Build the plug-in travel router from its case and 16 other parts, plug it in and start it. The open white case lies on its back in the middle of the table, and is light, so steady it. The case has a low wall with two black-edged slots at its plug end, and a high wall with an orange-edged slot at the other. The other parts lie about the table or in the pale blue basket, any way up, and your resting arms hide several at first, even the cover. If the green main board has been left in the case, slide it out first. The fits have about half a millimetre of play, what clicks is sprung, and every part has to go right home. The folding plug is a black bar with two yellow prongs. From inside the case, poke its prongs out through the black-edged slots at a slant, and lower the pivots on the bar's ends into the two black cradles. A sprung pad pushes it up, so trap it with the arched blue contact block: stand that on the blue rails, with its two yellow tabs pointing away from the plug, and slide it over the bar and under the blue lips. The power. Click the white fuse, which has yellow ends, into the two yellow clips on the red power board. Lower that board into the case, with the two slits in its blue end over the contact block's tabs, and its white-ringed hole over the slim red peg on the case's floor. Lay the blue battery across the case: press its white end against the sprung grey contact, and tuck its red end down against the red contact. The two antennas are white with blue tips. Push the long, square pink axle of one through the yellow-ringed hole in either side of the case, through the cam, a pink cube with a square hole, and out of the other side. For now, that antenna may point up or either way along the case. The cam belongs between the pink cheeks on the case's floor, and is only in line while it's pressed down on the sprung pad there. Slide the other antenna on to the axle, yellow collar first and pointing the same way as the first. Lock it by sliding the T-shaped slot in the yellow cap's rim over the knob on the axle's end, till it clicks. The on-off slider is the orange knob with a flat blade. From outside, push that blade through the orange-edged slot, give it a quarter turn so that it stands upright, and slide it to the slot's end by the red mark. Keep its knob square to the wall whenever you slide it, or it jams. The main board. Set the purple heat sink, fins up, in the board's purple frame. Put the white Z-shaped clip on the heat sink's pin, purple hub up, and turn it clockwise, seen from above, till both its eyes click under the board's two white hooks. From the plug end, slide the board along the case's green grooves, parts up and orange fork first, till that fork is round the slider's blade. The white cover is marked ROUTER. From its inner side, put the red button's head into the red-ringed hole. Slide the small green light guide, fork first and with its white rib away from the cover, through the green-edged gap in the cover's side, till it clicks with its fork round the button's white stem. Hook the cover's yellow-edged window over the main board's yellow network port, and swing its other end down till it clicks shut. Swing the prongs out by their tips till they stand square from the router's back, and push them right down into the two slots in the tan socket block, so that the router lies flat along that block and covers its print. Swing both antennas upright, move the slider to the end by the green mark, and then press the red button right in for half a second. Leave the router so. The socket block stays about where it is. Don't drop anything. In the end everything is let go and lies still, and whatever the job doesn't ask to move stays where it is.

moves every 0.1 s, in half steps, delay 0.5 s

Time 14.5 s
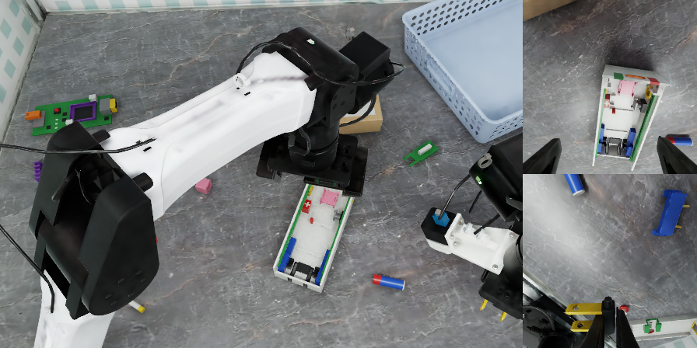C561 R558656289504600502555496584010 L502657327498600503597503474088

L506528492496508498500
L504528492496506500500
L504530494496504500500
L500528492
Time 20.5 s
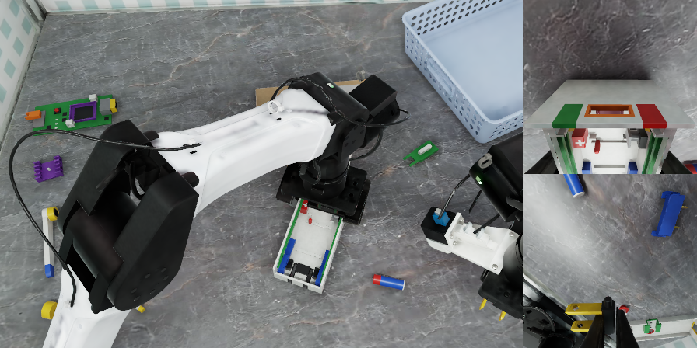C561 R558656289504600502555496584010 L505673324498600499594501467072

L514474493507484490490
L512478495506492492490
L510486495506496492490
L510490495506498492490
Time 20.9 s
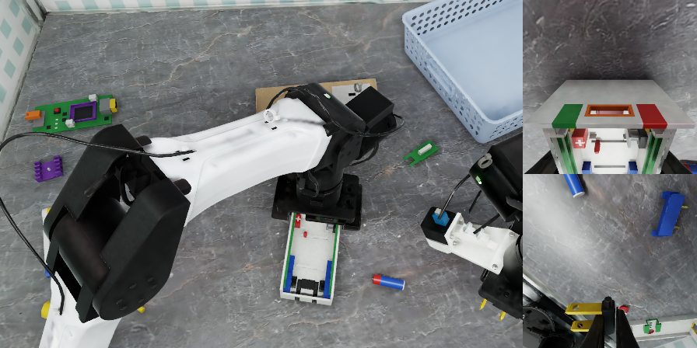C561 R558656289504600502555496584010 L502673319496600497599503486072

L510494495506500492490
L510498495504500494490
L510504495504502494490
L508506496504502494490
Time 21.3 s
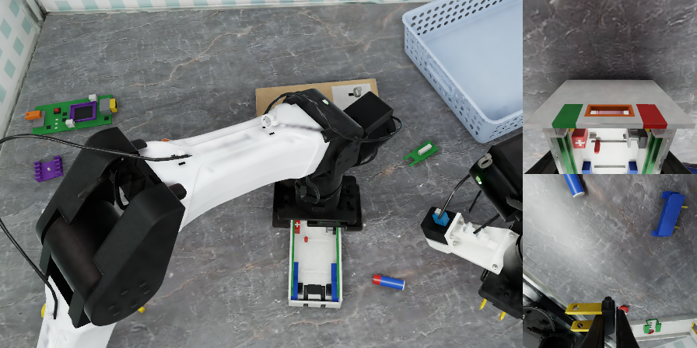C561 R558656289504600502555496584010 L502673318497600498600503495072

L508506494
L506508494
L506508492
L506506492
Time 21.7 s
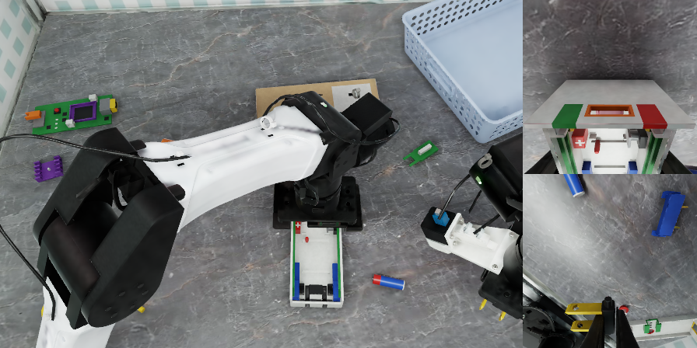C561 R558656289504600502555496584010 L503673318498600499600502496072

L506506492
L506508492
L506506492
L506506492
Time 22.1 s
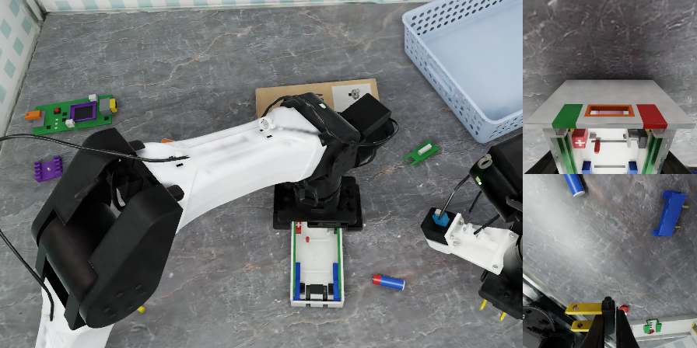C561 R558656289504600502555496584010 L503673318499600499600501496072

L506506492
L504506494
L506506492
L506506492
L506506492
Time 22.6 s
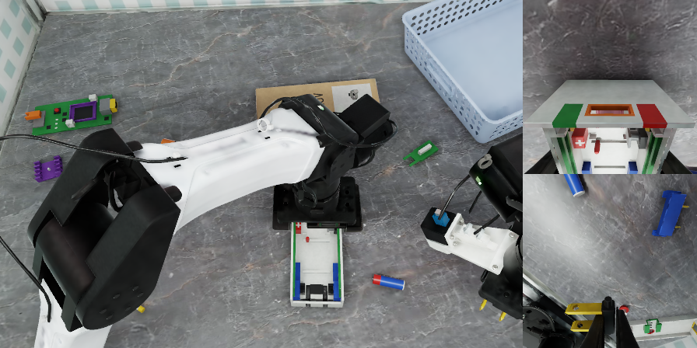C561 R558656289504600502555496584010 L503673318500600500600500496072

L504506492
L504506494
L504506494
L504506494
R508496494498498496490 L504506492
R515492485495498490490 L504506494
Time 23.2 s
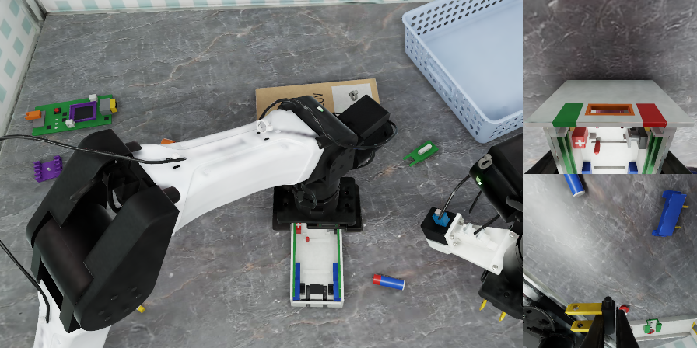C561 R558656289504600502555496584010 L503673318500600501600500496072

R534480470489496477490 L504506494
R550468459484496465490 L504506494
R564452455484496455490 L504506494
R572442456483494449490 L504506494
R570436466487490447490 L504506494
R567434478491488444490 L504506494
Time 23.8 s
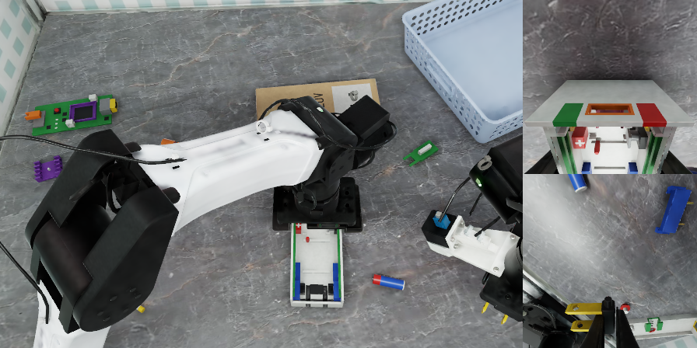C561 R558656287506600500554497584010 L503673318500600501600500496072

R546436508501480448490 L504506494
R530442530509476449490 L504506494
R505450550516470455490 L504506494
R487456561520466459490 L504506494
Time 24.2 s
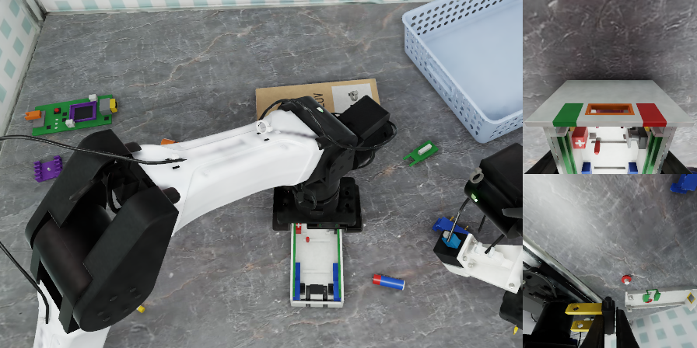C561 R565651280524597493550494586010 L503673318500600501600500496072

R469464560520462461490 L504506494
R457470556518460463490 L504506494
R445482549516462469490 L504506494
R438492545517464473490 L504506494
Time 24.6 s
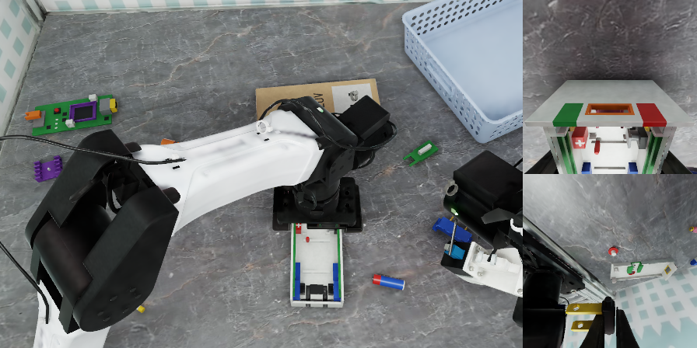C561 R569643281545589497538484591010 L503673318500600501600500496072

R448494539515472481490 L504506494
R442504537518476491490 L504506494
R434514538518480499490 L504506494
R420522538520478505490 L504506494
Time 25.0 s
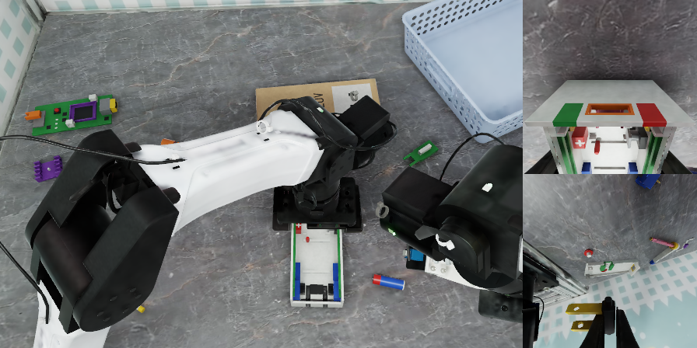C561 R561640289556581515514473595010 L503673318500600501600500496072

R438518533516484505490 L504506494
R436522531517488511490 L504506494
R429526530515490515490 L504506494
R415536529515488517490 L504506494
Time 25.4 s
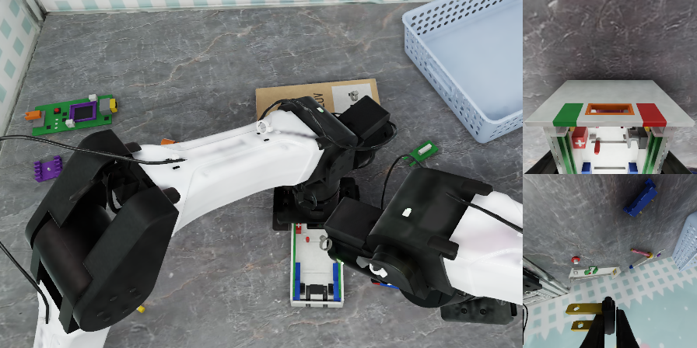C561 R552642292559576527497469595010 L503673318500600501600500496072

R431530526513490515490 L504506494
R429532524509492520490 L504506494
R425536522507494526490 L504506494
R413548521506492530490 L504506494
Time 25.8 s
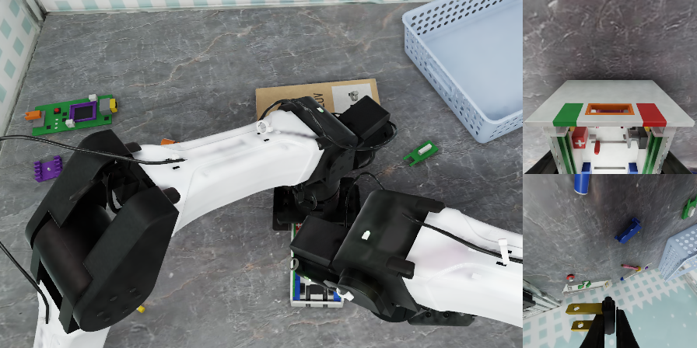C561 R543646294554577535491464593010 L503673318500600501600500496072

R427538516503494524490 L504506494
R425540516501494528490 L504506494
R421544516498494532490 L504506494
R417546516498494532490 L502506494
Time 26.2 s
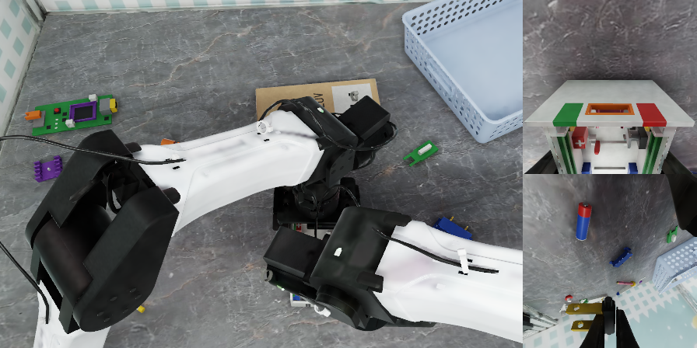C561 R533652296545579540490460591010 L503674318500600501600500496072

R419548516498494532490 L502506494
R427542516498494530490 L504506494
R435536516498494528490 L504506494
R445530515497494524490 L502506494
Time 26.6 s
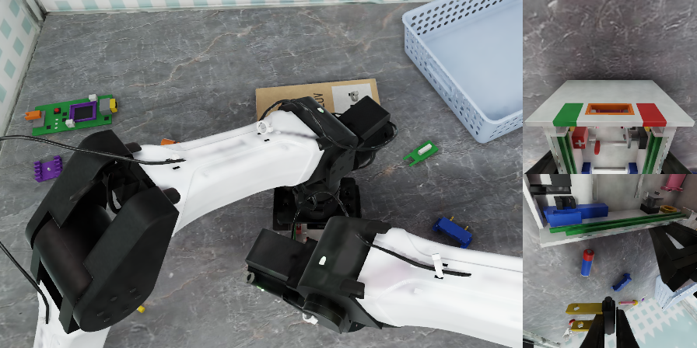C561 R523658297534584542494458590010 L503674318500600501600500496072

R455526514499494518490 L502506494
R463524514499496514490 L502506494
R467520514501496512490 L502506494
R467520514501496514490 L504506494
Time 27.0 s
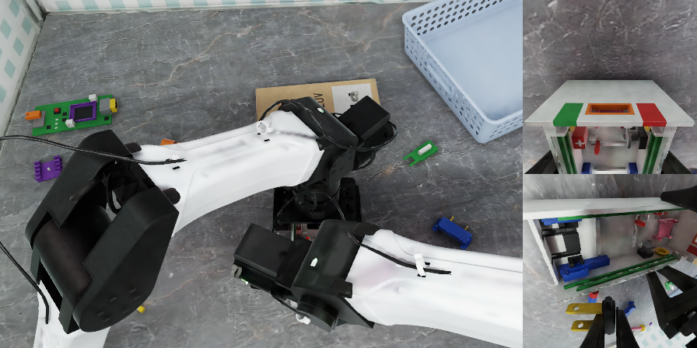C561 R513663299519589541499458591010 L503674318500600501600500496072

R463518516501496516490 L504506494
R457516516501496518490 L502506494
R451514517501496520490 L504506494
R451514517501498520490 L502506494
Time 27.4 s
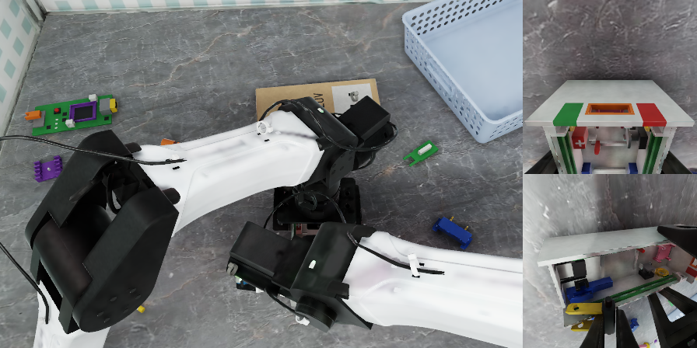C561 R508666299512591540500460592010 L503674318500600501600500496072

R453514517501498520490 L502506494
R453514517501498520490 L504506494
R453514517501498520490 L504506494
R451514517501498520490 L502506494
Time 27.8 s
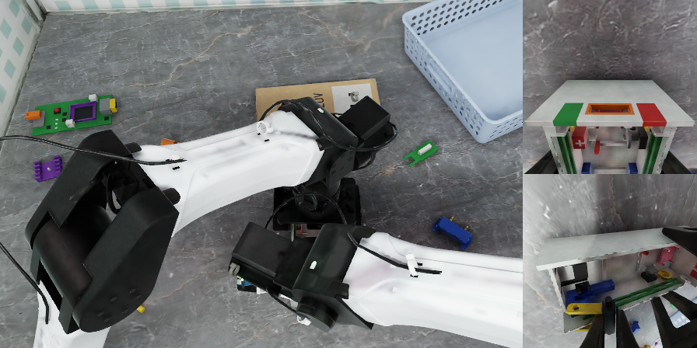C561 R508667299511591539499460592010 L503674318500600501600500496072

R453514517501498520490 L502506496
R453514517501498520490 L504506494
R453514517501500520490 L502506494
R453514517503500520490 L502506494
R453514517503500520490 L502506494
R453514517503500520490 L502506494
R453514517503500520490 L504506494
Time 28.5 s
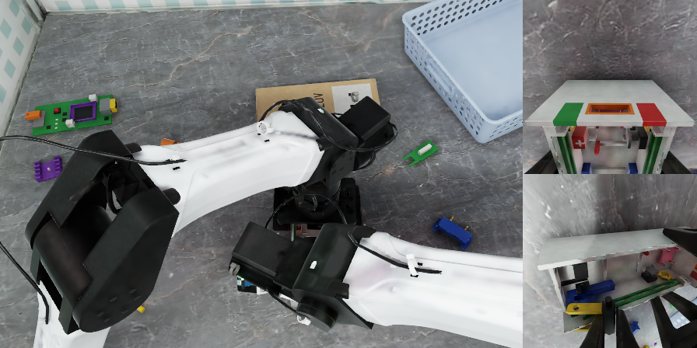C561 R508667299511591539498461592010 L503674318500600502600500496072

R453514517503500520490 L502506494
R500500500500500500490 L502506494
L502506494
L502506494
R498500504 L502506494
R498494504 L504506494
R498488502 L504506494
R496476502 L502506494
R496464502 L502506494
R498460502 L502506494
R496460506 L502506494
R498464506 L502506494
R498468508 L504506494
R498470508506500502490 L502506494
R498470508506500504490 L502506494
R498470508506500504490 L502506494
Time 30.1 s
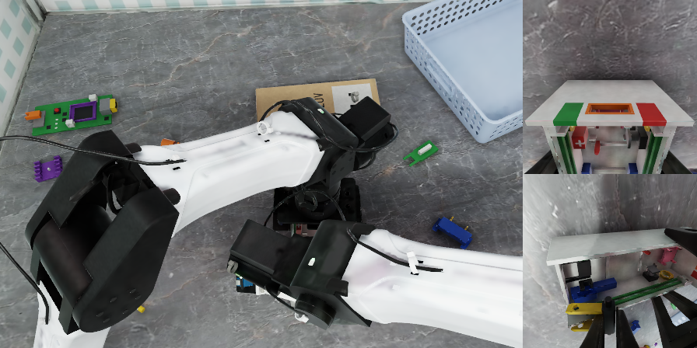C561 R508666298511592537498463593010 L503674318500600502600500496072

R498474508506500502490 L502504494
R498484508 L502506494
R502496506 L502506494
R506502504 L502506494
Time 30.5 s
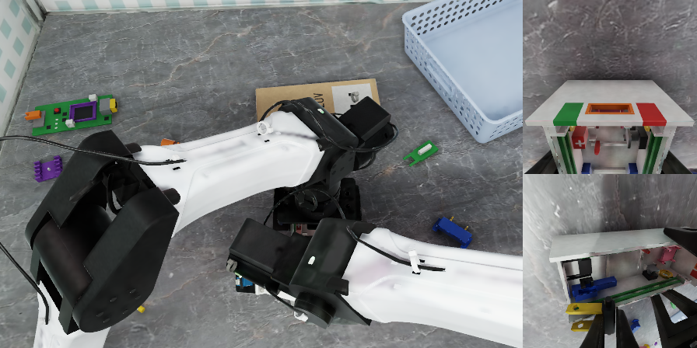C561 R508665298511592537498463593010 L503674318500600502600500496072

R504502502 L502506494
R504504502 L502506494
R502504502 L502506494
R502504500 L504504494
